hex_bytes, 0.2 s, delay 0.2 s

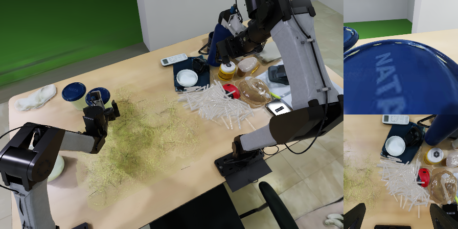R 192 432 499, -21 88 42, 91 2 42, 92. L -317 696 486, -19 29 94, 98 0 20, 92. Camera 742, -1 85 52, 100 1 0

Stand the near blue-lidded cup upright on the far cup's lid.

8008008008008008000007FF80680080D7FF80413F
